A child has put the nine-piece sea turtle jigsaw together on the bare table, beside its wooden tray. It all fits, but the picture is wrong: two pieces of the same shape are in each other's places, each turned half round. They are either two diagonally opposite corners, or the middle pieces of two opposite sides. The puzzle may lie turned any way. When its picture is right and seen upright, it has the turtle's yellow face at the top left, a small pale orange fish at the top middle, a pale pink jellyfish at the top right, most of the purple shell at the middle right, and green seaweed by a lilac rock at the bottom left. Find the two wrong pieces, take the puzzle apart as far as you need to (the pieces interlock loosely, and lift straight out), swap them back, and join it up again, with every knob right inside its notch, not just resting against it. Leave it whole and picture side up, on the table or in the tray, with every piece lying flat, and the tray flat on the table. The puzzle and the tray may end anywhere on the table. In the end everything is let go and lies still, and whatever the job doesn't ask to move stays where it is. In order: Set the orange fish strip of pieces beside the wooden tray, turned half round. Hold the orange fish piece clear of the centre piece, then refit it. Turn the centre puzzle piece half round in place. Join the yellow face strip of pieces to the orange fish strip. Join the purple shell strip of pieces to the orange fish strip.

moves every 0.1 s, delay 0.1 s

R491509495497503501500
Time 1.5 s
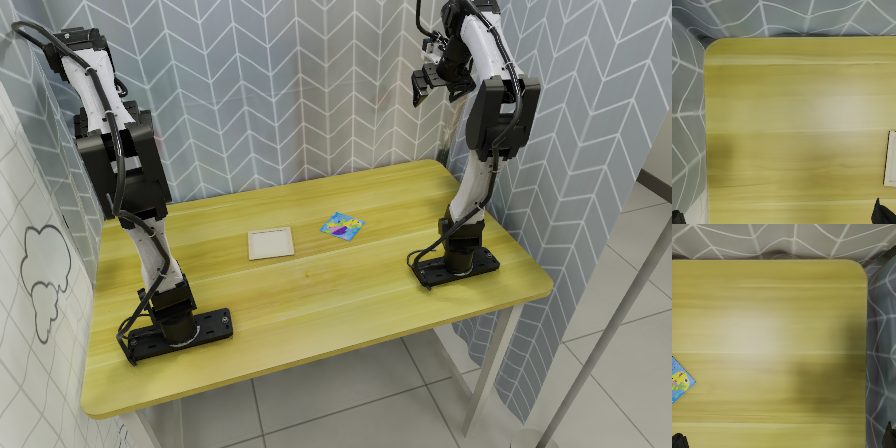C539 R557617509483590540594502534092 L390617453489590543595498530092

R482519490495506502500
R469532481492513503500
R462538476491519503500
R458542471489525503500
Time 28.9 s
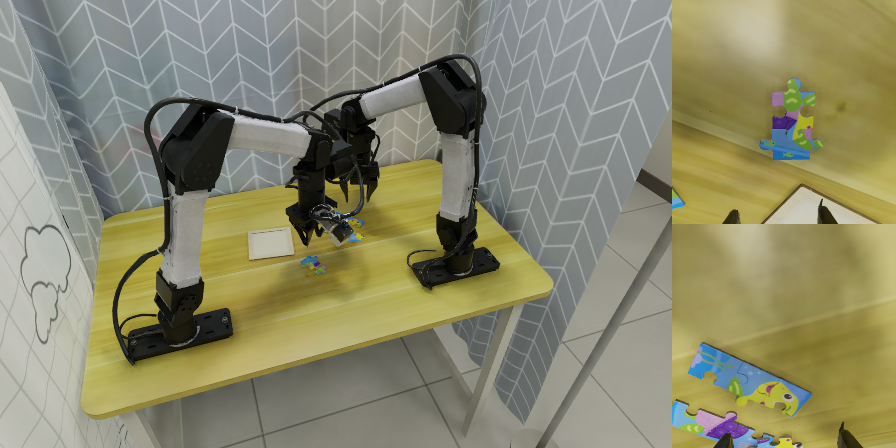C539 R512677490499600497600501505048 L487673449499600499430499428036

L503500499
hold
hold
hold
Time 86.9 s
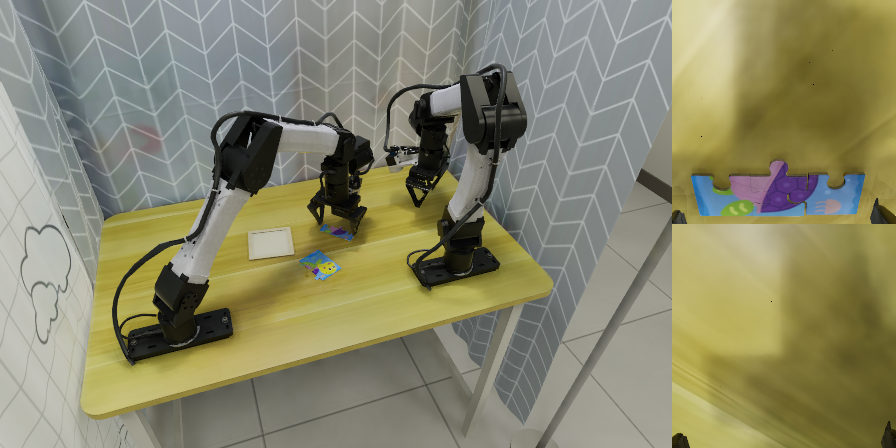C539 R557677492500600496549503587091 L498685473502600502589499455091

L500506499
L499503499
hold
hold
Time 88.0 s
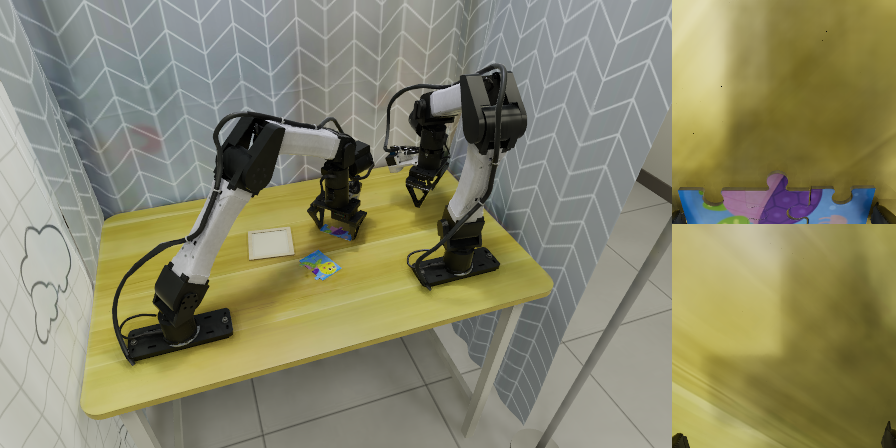C539 R557677492500600496549503587091 L498688472501600501589499455091

L500501501
hold
hold
hold
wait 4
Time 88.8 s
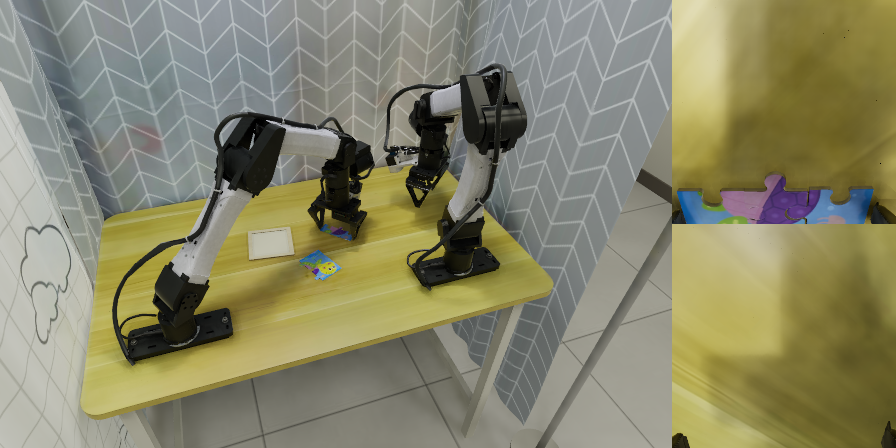C539 R557677492500600496549503587091 L498688472501600500589499455091

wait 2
L499501500
L499502499
L499502499500500501495
L499502499500500501495
L499502499500500501495
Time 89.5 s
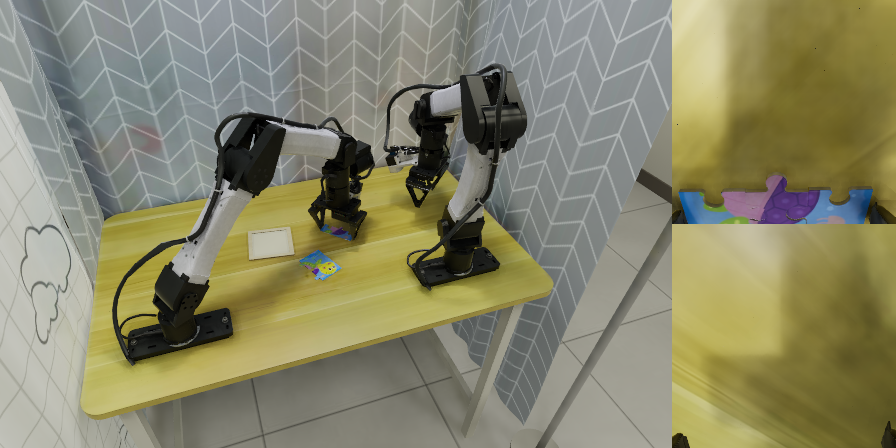C539 R557677492500600496549503587091 L499688473501600500589499454088

L499502500500500500495
L498502500500499500495
L498502499500500501495
L499502499500500501509
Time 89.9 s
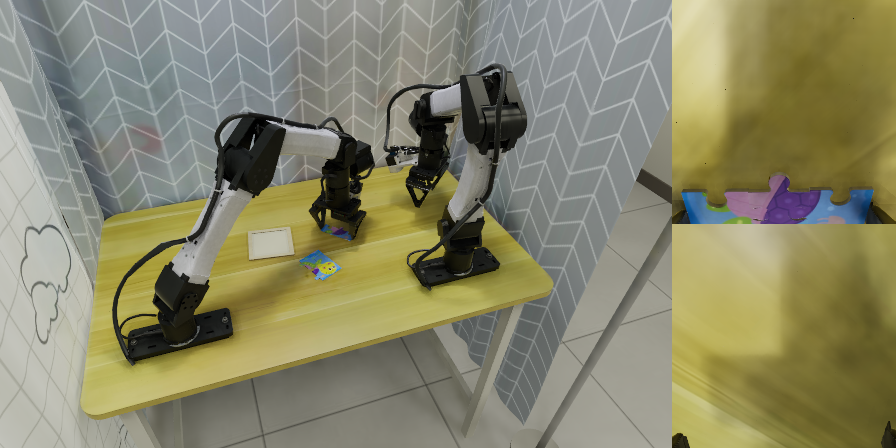C539 R557677492500600496549503587091 L499688473501600500589499454085

L499502499
L499501500
L499500500501499500500
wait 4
L501492502502500499500
L503485503503500497500
L504481504503500496500
L504476504504500496500
L505472505505500496500
L506467506505500495500
L502460500506502495500
L499452496506504494500
L491453484506507494500
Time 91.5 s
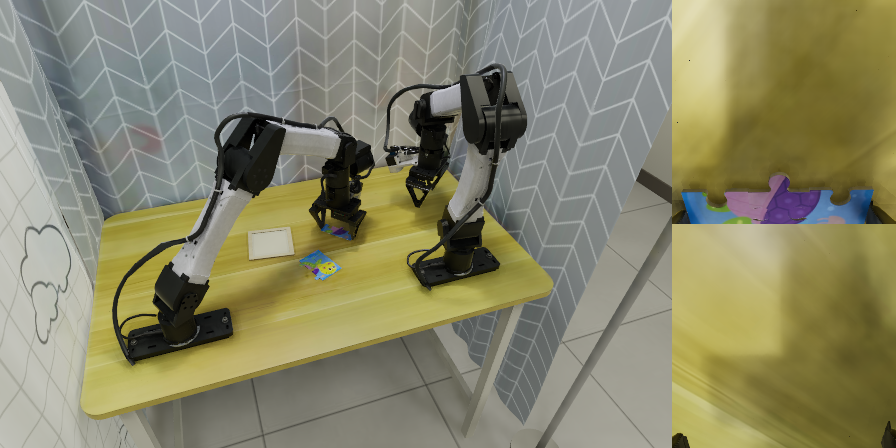C539 R557677492500600496549503587091 L498687472502600500589499454085

L485459474506509495500
L481469466505512496500
L481475464505514496500
L477477460504515496500
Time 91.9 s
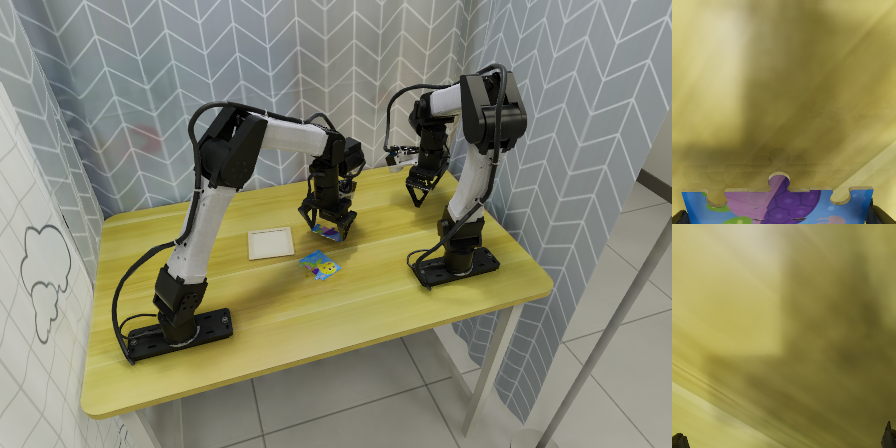C539 R557677492500600496549503587091 L492682463502600501584499446085

L474477457505516496500
L476478458505516495500
L479480461505516495500
L487491468503513497500
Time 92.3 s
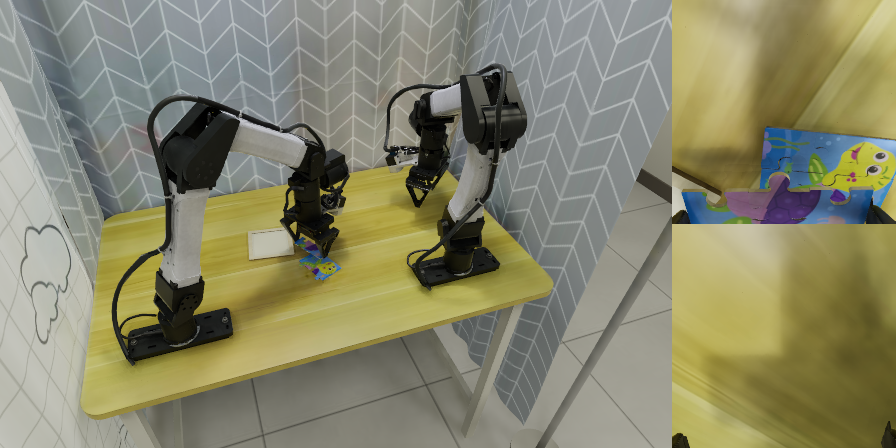C539 R557677492500600496549503587091 L482680448503600501575499434085

L494503472502510498500
L501508481501506499500
L503506487501503499500
L506500495
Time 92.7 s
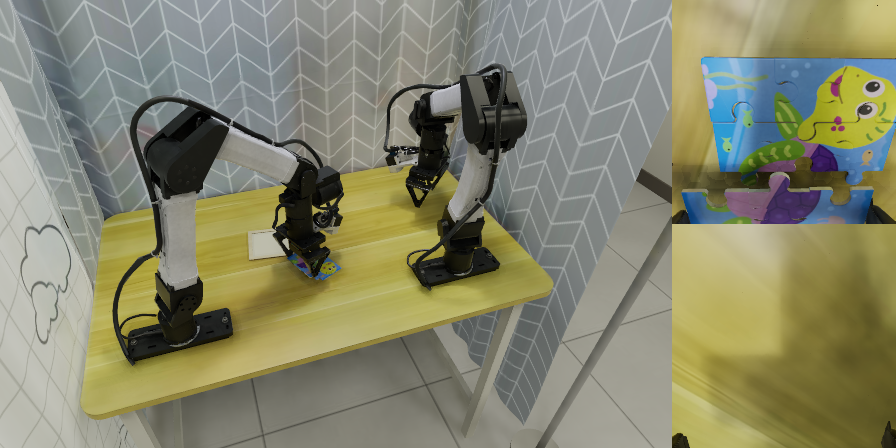C539 R557677492500600496549503587091 L479684439501600499568499427085

L504499497501500499500
L503498498
L503498498
L503496499
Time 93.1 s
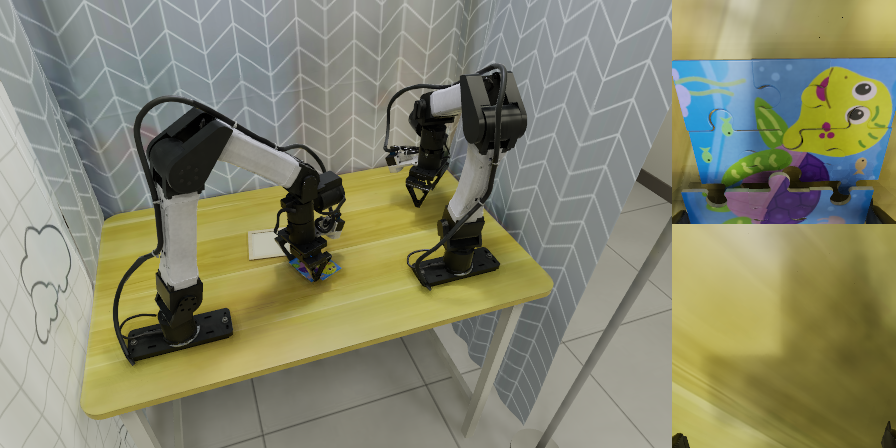C539 R557677492500600496549503587091 L479686438501600499567499426085

L503495500
L502494500
L502494500
L503494500
L503494500
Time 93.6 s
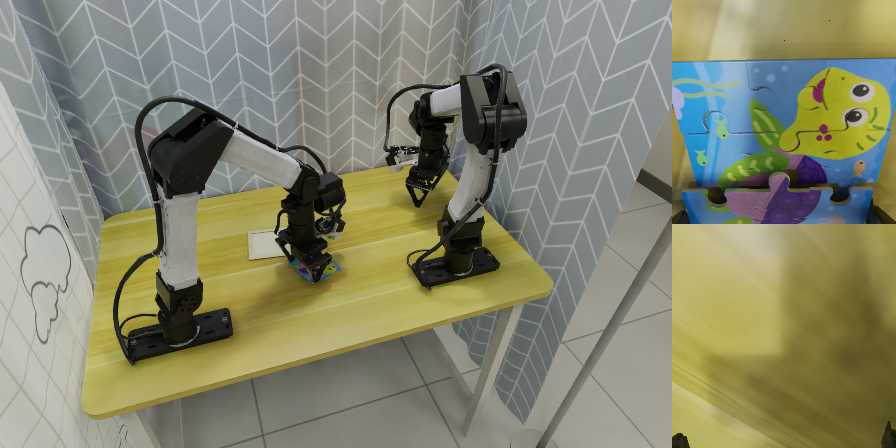C539 R557677492500600496549503587091 L480687438501600499567499426085

L502494501
L502494501
L502494502
L502494501
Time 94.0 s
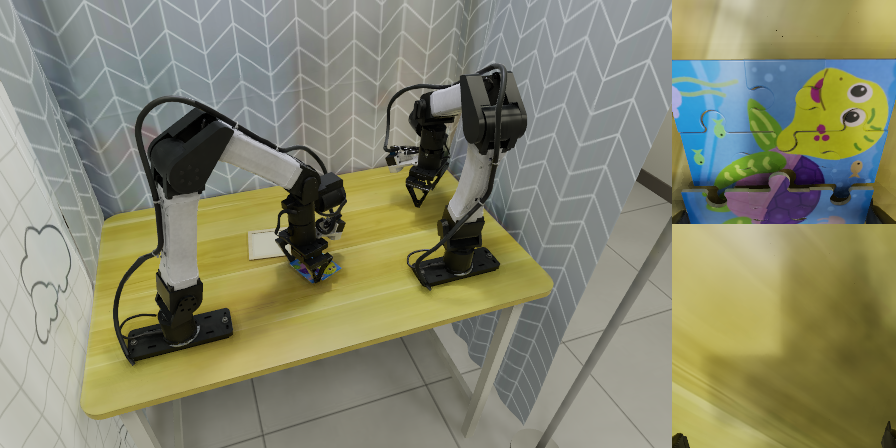C539 R557677492500600496549503587091 L480687437501600499568499426085

L501495501
L501496501
hold
hold
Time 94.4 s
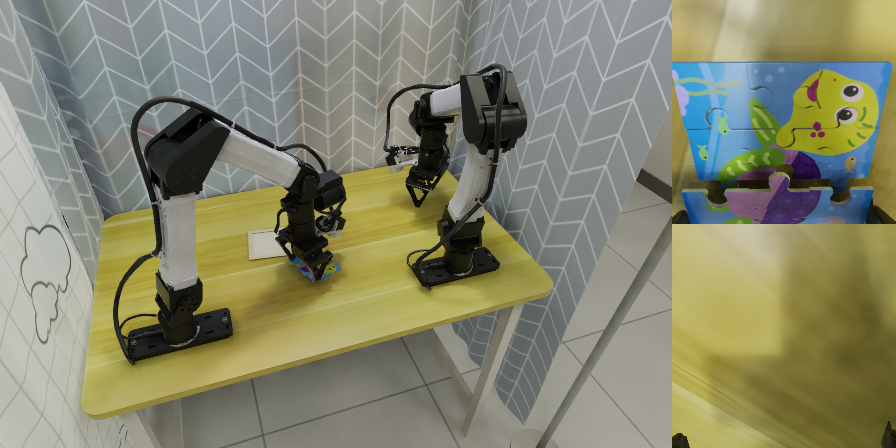C539 R557677492500600496549503587091 L480685438503600500568499427085

hold
L499503499
L499505497
L498506496
L498504497
L499502498
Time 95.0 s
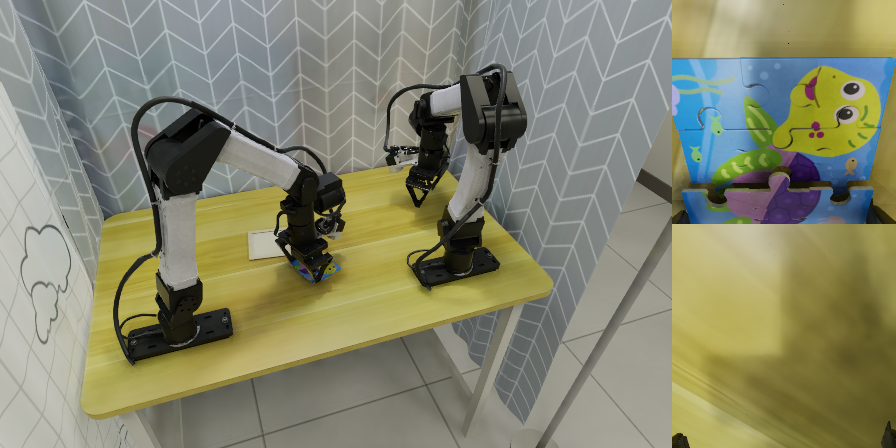C539 R557677492500600496549503587091 L480687437502600500568499426085

hold
hold
hold
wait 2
L500501500
